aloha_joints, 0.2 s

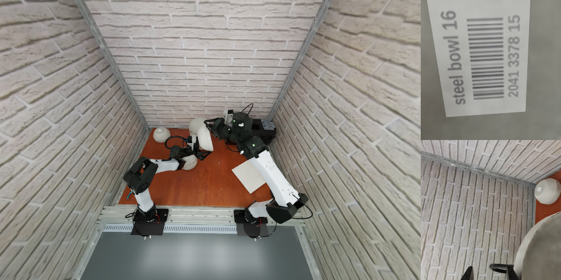R joints 33 80 101 -30 -19 69, 321 -35 479, 60 78 -15, 14 -30 -94, 27. L joints -32 105 54 81 47 -23, 318 -42 310, 11 -94 34, -99 -11 1, 93. Camera -112 -50 877, 64 0 -77, 1 -100 1
[-0.560, 1.840, 0.940, 1.416, 0.824, -0.398, 1.00, 0.584, 1.396, 1.759, -0.520, -0.332, 1.213, 0.29]

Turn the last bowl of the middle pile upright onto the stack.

[-0.557, 1.841, 0.942, 1.434, 0.805, -0.399, 1.00, 0.568, 1.389, 1.735, -0.536, -0.330, 1.201, 0.30]
